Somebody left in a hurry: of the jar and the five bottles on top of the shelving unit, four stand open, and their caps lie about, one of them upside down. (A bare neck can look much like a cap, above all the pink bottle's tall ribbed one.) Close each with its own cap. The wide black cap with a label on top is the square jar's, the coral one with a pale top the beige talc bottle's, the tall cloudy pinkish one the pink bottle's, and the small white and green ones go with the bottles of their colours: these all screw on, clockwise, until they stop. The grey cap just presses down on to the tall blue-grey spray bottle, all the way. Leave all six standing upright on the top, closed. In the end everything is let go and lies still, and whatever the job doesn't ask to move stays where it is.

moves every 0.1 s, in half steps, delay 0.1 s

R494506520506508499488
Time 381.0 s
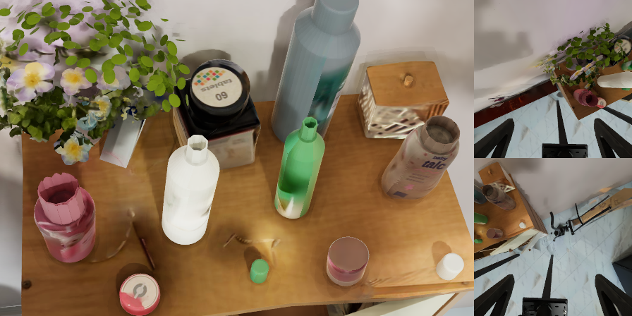C559 R607615293511589544597500474094 L438612341514588546596500472094

R488512540512516496488
R448542557516516498493
R415560563517514499500
R386574566517510499500
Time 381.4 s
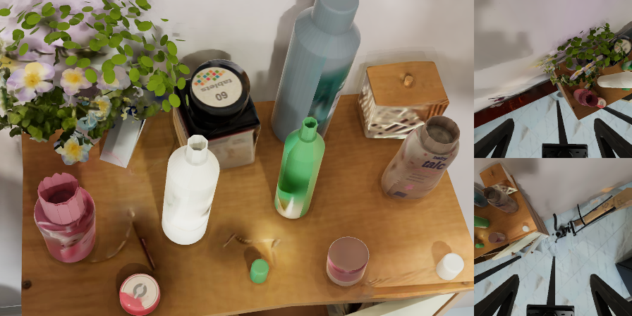C559 R601622298511589545596501474082 L438612341514588546596500472094

R379578573519510501500
R380582576521512502500
R381584577521514502500
R378588575519514501500
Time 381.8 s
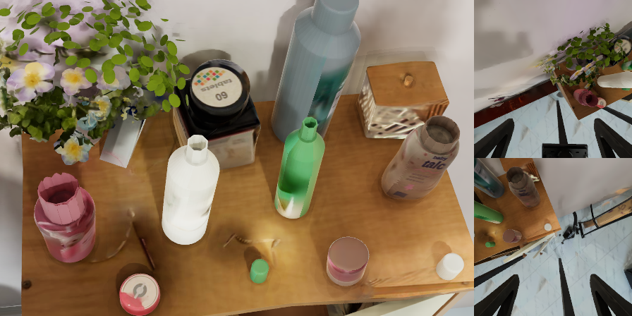C559 R577638306508588546598502479082 L438612341514588546596500472094

R372592573518512502500
R373592572516510501500
R376590571516508501500
R405588564513504499500
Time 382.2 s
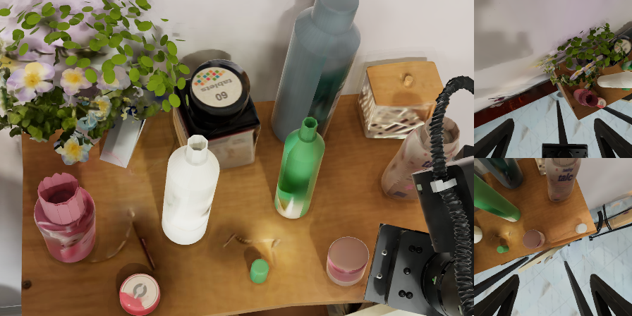C559 R554657314507588547598502482082 L438612341514588546596500472094

R429586553509502497500
R473566537507504497500
R501550527503508495500
R511524517505508496500
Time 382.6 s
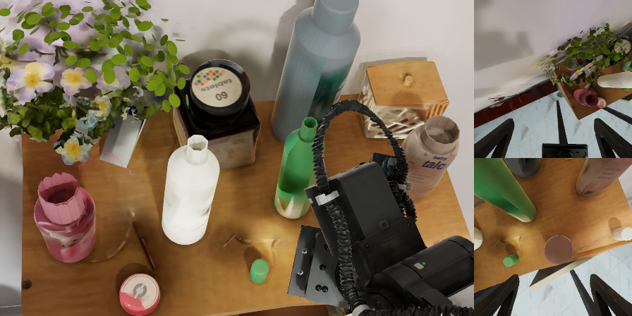C559 R542671320507588547599501484082 L438612341514588546596500472094

R511510512505506496500
R512504508503504495500
R512504503501504496500
R513504502501504496500
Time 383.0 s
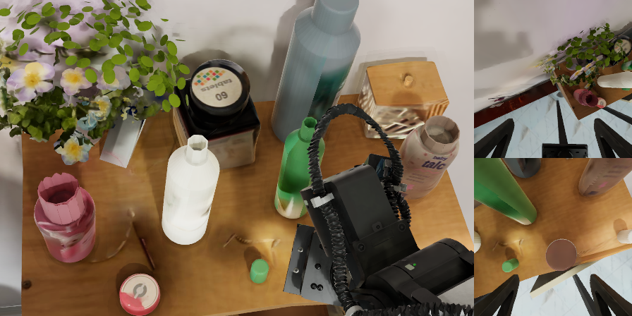C559 R542673321506587549599502483082 L438612341514588546596500472094

R513504502501504496500
R512504501501504496500
R509504501
R504504501
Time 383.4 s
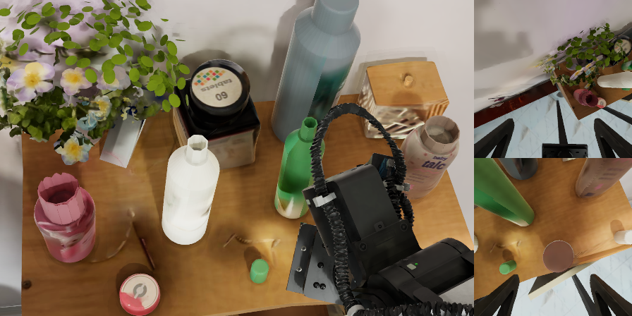C559 R543673322508587549598501482082 L438612341514588546596500472094

R503504499
hold
hold
hold
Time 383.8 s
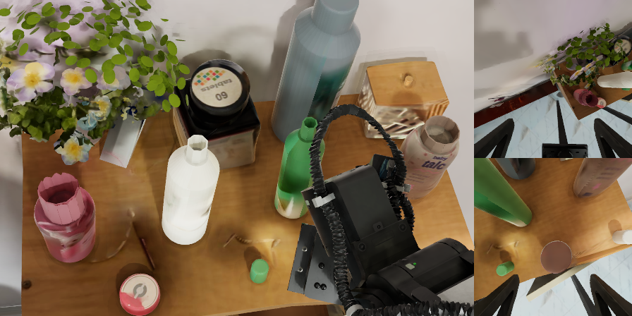C559 R544673322509587549598500481082 L438612341514588546596500472094

R498510513502498501500
R498520528506498502500
R502534533
R505540532502498501500
R503534524
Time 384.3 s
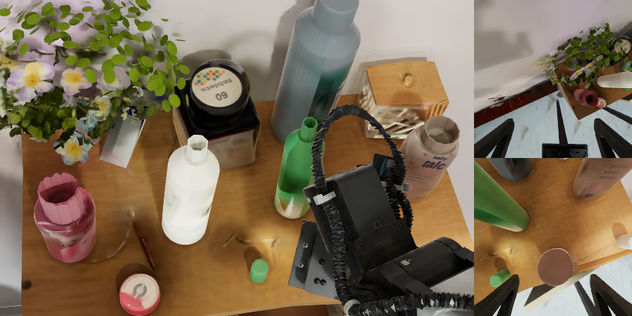C559 R545678324510586549598500480082 L438612341514588546596500472094

R501528517498496499500
R495514511
R491506506499494502500
R491498506
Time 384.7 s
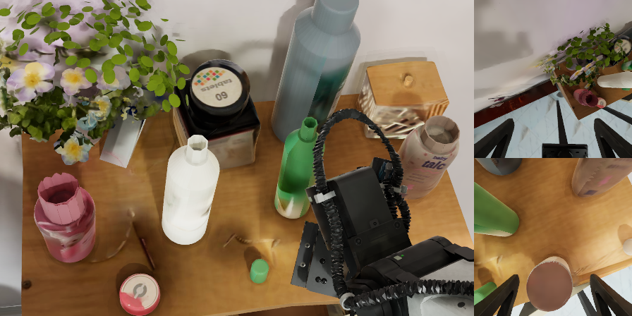C559 R546683326512587548598499479082 L438612341514588546596500472094

R491496506
R492496504
R492496504
R491496503
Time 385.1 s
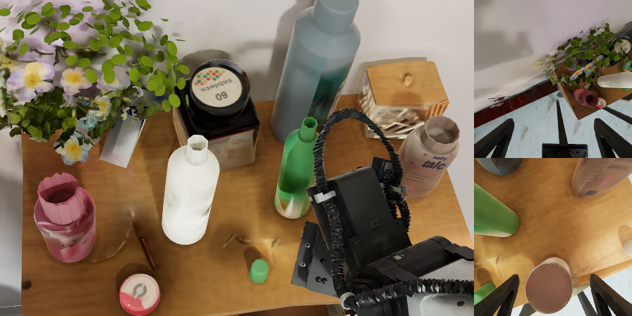C559 R547683327511587548598499479082 L438612341514588546596500472094

R491496503
R493496503
R495496504
R497494505
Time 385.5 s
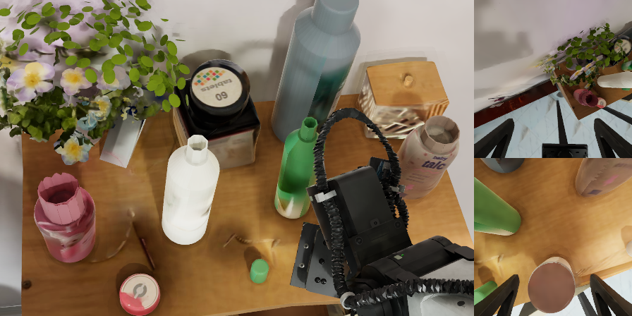C559 R546683326510587548598499481082 L438612341514588546596500472094

R497494505
R498496503
hold
hold
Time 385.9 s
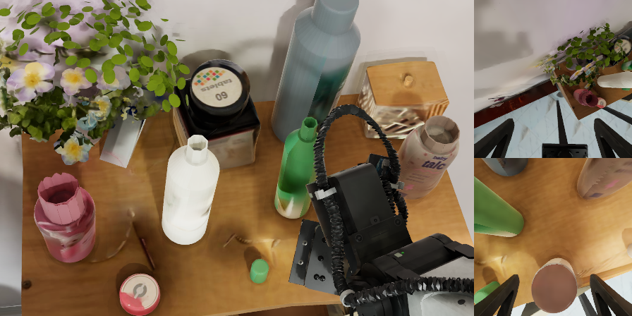C559 R545682327509587549598500481082 L438612341514588546596500472094

hold
R501500498500500500460 L526480529524500478488
R501500498500500500460 L552458559548502453488
R501500498500500500467 L575454550564508432493
R501500498500500500484 L586446533572516421500
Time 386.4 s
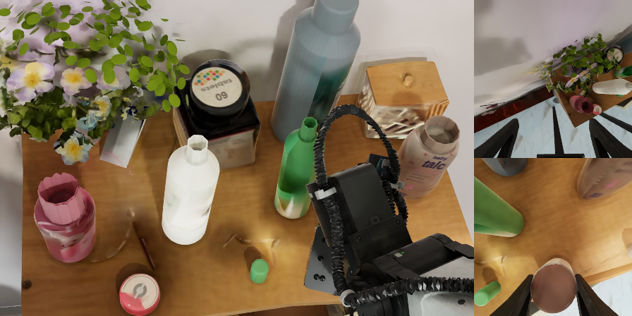C559 R545682327509587549598500481048 L442613345522582553595493471083

R498484489498502503484 L589450499572530421500
R493466481494504508484 L592448477574544424500
R465420498508514549490 L594452474573554433500
R435374522522522589490 L594452474569560443500
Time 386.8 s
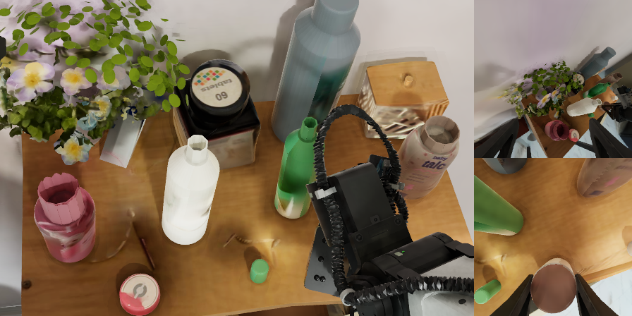C559 R545682326508588547598502480048 L452616342553551568585469457083

R428356525528524617490 L597448488564566454500
R435364515523522628490 L600448494560568461500
R440372508516510631490 L607448502559572469500
R433364513515502633490 L610452504557576476500
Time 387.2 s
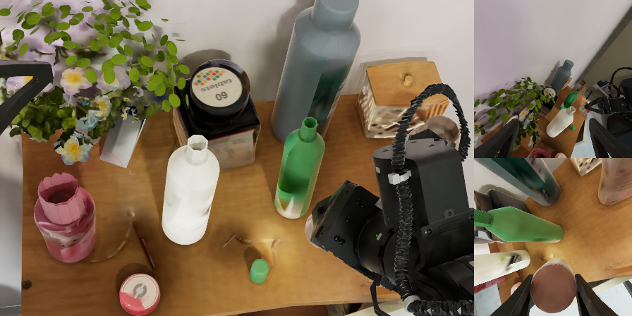C559 R538663329473576559581551471048 L466616340579519558561465429083

R420344533520496633490 L616478498551580481500
R414330543523490631490 L621500487550582483500
R406332543521478624490 L615526478535568487500
R404348540515468618490 L605538479523552491500
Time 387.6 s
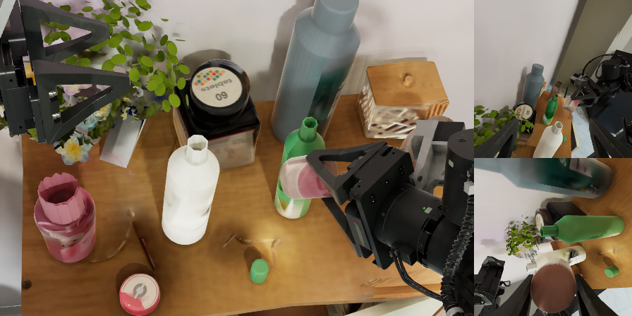C559 R529645335438543565535590474047 L485621344597505525526470408083

R413390526504460599490 L578522477516532494500
R424404517502454583490 L557506480512520496500
R445420507506462559490 L530488487512510496500
R463440502508470539490 L515484496511504495500
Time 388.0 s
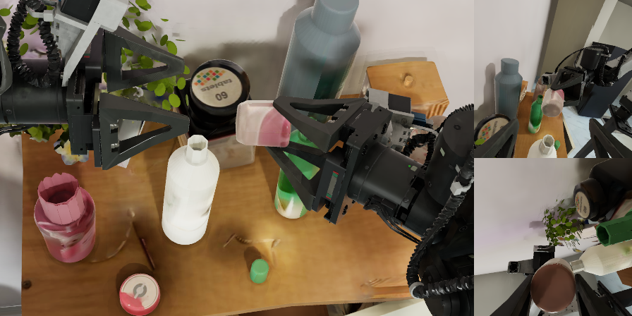C559 R517637342417511555494596472047 L498627340600503507507473404083

R478454493509480523490 L505486503508502496500
R488464492508488513490 L504488505507502497500
R493472493509492508490 L502490504
R494478494508496506490 L502490504
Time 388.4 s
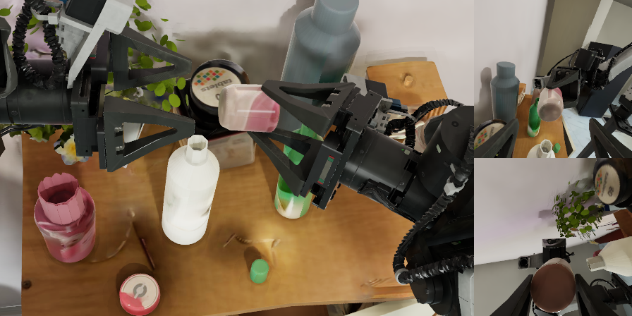C559 R514633343412501548485595471047 L498626340600502506506475403083

R495480497507496504490 L502490504
R497484498505496503490 L502490501
R498488499505498503490 L502494501
R498492499
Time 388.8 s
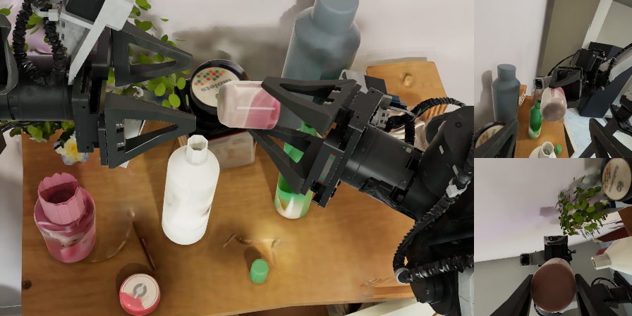C559 R514631342412498547484595473047 L499626340600501506506476403083

hold
hold
hold
R502504501
